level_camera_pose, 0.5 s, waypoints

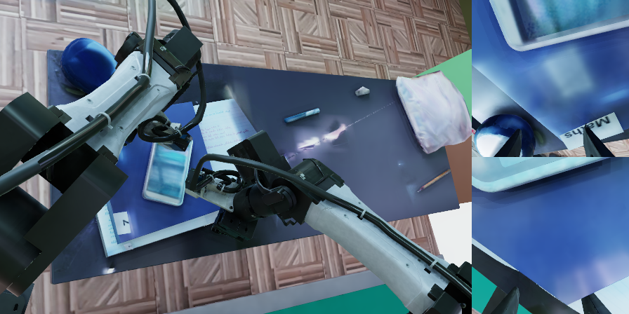R 365 693 124, -1 100 -3, 38 3 92, 55. L 146 670 272, 3 99 13, -37 13 -92, 56. Camera 726, 47 83 29, 87 -50 0
R591673281499600497538503592055 L536667318503599513463513408056

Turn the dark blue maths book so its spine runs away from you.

R592674283500600501543500590055 L534673313500600500458500409055
